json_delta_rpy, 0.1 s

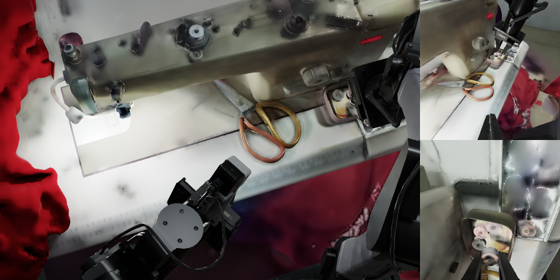R 281 -391 48, 28 7 -96, -96 1 -28, 20. L 182 -127 163, 44 -79 -42, -87 -49 0, 0. Camera 19 -36 989, 27 -9 -96, -30 -95 0

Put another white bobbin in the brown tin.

{"right": {"grip": 0.17}}
